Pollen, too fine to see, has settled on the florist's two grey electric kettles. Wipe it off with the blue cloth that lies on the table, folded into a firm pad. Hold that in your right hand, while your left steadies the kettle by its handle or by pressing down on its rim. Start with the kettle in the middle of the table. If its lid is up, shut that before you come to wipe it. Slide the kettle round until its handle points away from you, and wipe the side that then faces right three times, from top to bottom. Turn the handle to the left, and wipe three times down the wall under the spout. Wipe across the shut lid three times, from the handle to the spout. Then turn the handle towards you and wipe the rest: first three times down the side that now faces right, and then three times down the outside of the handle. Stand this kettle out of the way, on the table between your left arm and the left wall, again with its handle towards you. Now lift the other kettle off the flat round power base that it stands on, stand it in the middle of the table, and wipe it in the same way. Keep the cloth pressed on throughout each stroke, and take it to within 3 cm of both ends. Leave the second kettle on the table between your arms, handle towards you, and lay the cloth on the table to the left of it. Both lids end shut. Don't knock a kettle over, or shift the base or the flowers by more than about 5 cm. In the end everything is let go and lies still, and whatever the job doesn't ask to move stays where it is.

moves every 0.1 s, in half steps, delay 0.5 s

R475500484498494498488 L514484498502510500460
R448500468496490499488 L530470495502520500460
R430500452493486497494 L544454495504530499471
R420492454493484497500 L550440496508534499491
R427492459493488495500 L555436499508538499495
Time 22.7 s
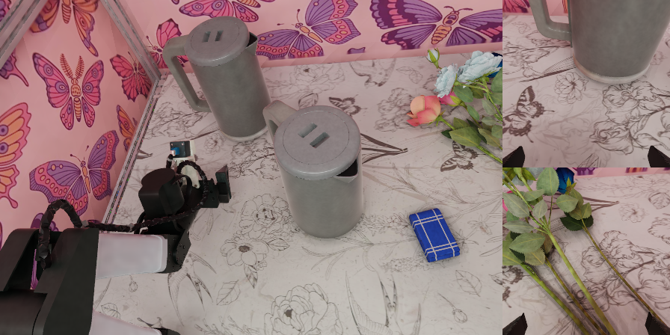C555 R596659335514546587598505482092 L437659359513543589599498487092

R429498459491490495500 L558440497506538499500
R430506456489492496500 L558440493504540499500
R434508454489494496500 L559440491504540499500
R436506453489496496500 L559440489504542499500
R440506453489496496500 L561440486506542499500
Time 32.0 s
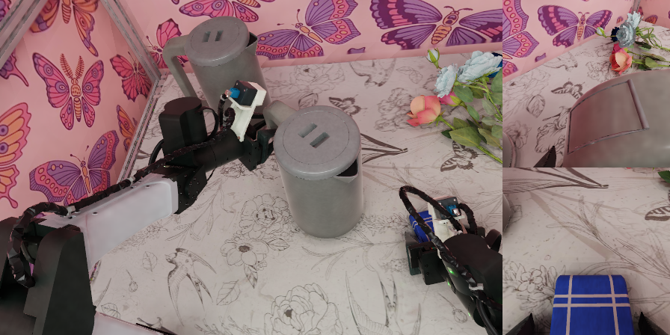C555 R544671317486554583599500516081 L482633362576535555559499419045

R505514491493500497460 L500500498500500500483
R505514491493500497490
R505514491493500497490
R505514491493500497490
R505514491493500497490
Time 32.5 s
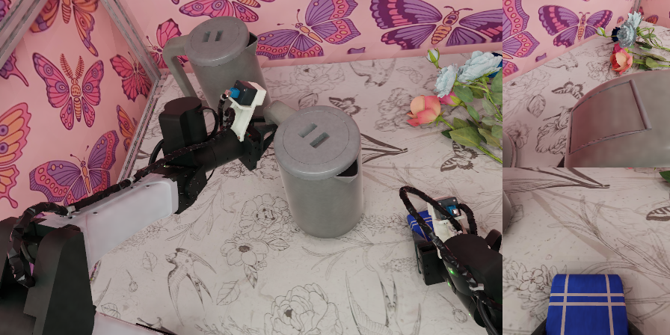C555 R544671317486554583599500517051 L482633362576535555559499420019

R505514491495500497490
R505512491495500497490
R505512491495500497490
R505512491495500497490
R505482491495500497490 L514490496504508497490
R505452491495500497490 L527482492505518495490
R503426493 L541472487509524493490
R497430507 L539472488509524493490
R484412525512498502490 L550474484507532493490
R478404530516496499490 L559474478507540493490
R471382537522492501490 L567474475507544495490
R468360543531492503490 L568476469505548493490
R468358540531490501490 L565478465505550493490
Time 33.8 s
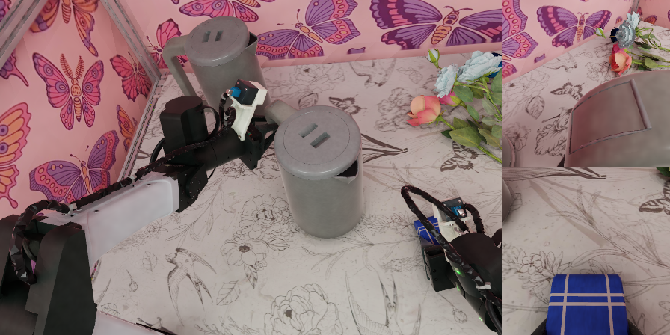C555 R546667313487560579598498518052 L483633362577535554558499418018

R471362535531490501490 L563482464501550494490
R471360533531490501490 L561484462499550494490
R470356531531490501490 L559484460499552492490
R470358529531490501490 L554486459497552492490
R474378526529492504490 L542488457497544492490
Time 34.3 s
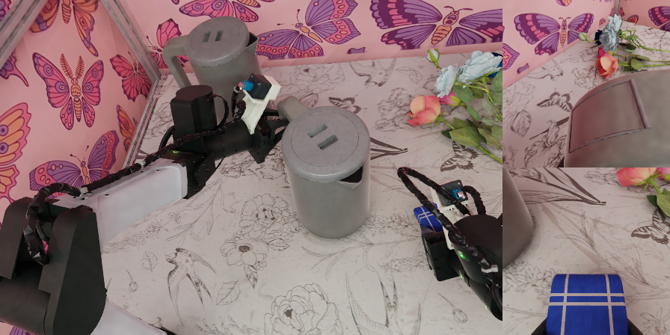C555 R544656315487560579598494521052 L490632363583534544547501412018

R477388524527494506490 L534496458495540495490
R477396522525494506490 L530502459493536497490
R475390524528496508490 L527508465491534497490
R474386524530496511490 L523510466491532497490
R475392524530496513490 L521512464491530497490
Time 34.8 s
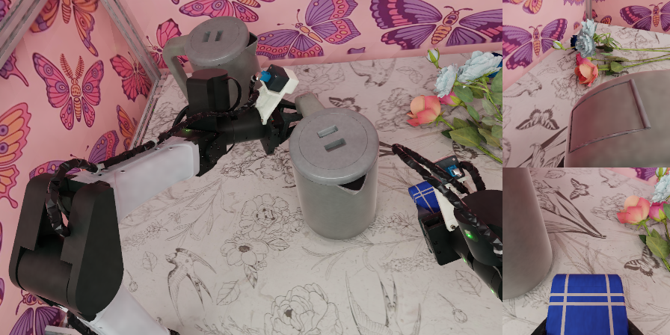C555 R541641318484555582595488528052 L498632363589534529530502405018

R479398524528498514490 L516514463492528499490
R479398524528498514490 L514516463492526499490
R479398524528498514490 L514518463492524499490
R477396524528498514490 L513520466492524501490
R477398522529498516490 L513522466492522501490
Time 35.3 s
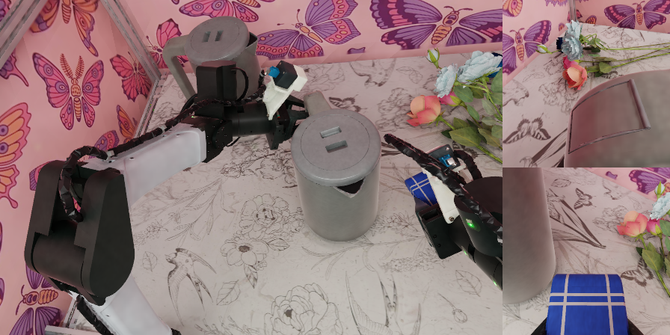C555 R540635318482555582593483531052 L502632363592535519520501402018

R479404522529500516490 L510520464492522501490
R481412521527500516490 L507520465492518501490
R483414521527500516490 L507522465492518501490
R483412523527500518490 L507522467492516501490
R483412523527502518490 L507522467492516501490
